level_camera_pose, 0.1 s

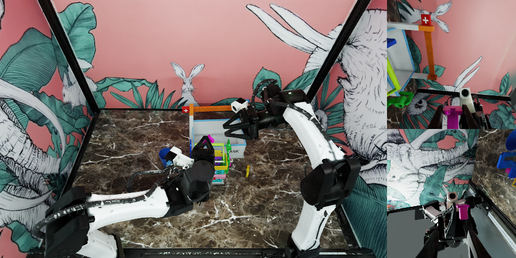R 118 533 449, -96 22 -17, 23 97 -3, 35. L 47 568 424, 14 5 99, -7 -100 6, 21. Camera 887, 1 76 64, 100 -1 0
R529633362404522483523597497035 L512642356514505599493400506021

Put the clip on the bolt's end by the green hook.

L510640356511501599484401503007
